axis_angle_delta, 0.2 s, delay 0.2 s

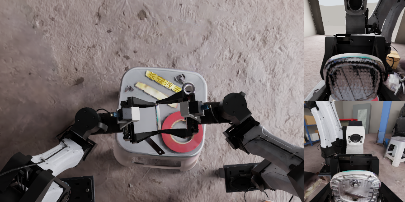R 183 -15 213, 0 100 -1, 100 0 -1, 74. L 183 0 186, 2 -100 -2, -100 -2 1, 73. Camera 60 21 1065, 19 -2 -98, -8 -100 0

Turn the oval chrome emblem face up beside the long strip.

right position: 0.0 0.0 0.0; gripper: 3.3
left position: 0.0 0.0 0.0; rotation: -0.38 0.28 0.88 0.2; gripper: 3.2
